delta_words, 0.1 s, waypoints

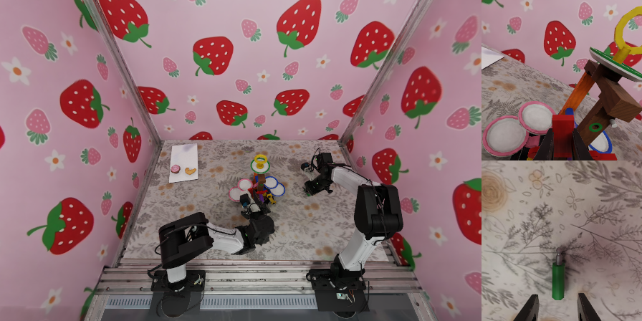R 337 840 497, -11 97 23, 90 0 44, 37. L 43 702 397, -12 2 99, 90 -42 12, 17. Camera 886, -1 78 63, 100 1 0

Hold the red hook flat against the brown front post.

R right 0 tipaway 0 close 1 L left 1 up 17 away 6 tipaway 2 tipright 3 close 17
